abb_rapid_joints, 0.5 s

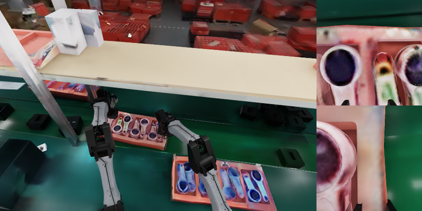R joints 34 142 120 -48 16 36, 492 40 23, 42 -5 -90, -10 -99 1, 23. L joints 21 136 124 -53 12 23, 536 398 93, 45 -5 -89, -9 -100 0, 39. Camera -96 68 871, 70 4 -71, 9 -99 3
T_ROB_R: MoveAbsJ [33.7,142.3,120.1,-47.9,16.2,36.1], vmax, fine, tool0;
T_ROB_R: g_MoveTo 23.5;
T_ROB_L: MoveAbsJ [20.9,135.8,123.5,-53.5,12.0,23.4], vmax, fine, tool0;
T_ROB_L: g_MoveTo 39.2;

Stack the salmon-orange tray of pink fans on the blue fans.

T_ROB_R: MoveAbsJ [28.1,131.7,100.9,-36.6,13.5,30.1], vmax, fine, tool0;
T_ROB_R: g_MoveTo 0.0;
T_ROB_L: g_MoveTo 39.1;
